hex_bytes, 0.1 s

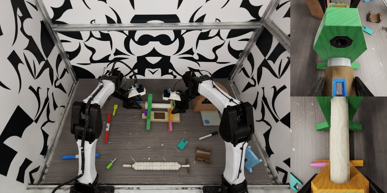R 152 753 537, -52 86 3, 4 0 100, 68. L -31 731 544, 77 64 -4, -4 -1 -100, 48. Camera 882, 0 78 63, 100 0 0

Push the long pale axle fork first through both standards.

8008008008008008004548008008008008008007E4
